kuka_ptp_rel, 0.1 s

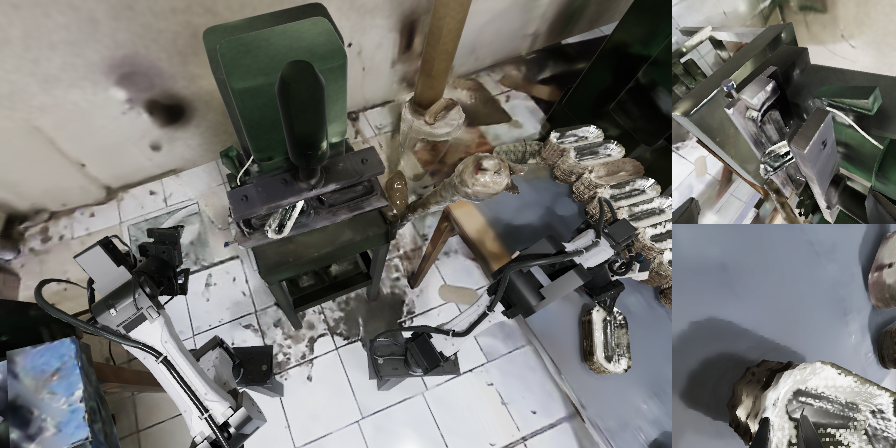R joints -64 120 90 -44 46 9, 85 -686 85, -56 -48 -68, -77 1 63, 14. L joints 38 47 69 -73 34 -56, 200 267 286, 75 -11 -65, 65 -8 76, 92. Camera -128 -48 984, 47 0 -88, -5 -100 -2

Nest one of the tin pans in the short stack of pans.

R: PTP_REL {A1 0.67, A2 -0.43, A3 0.25, A4 -1.33, A5 0.18, A6 1.06}
R: GRIP(14.5)
L: GRIP(91.8)
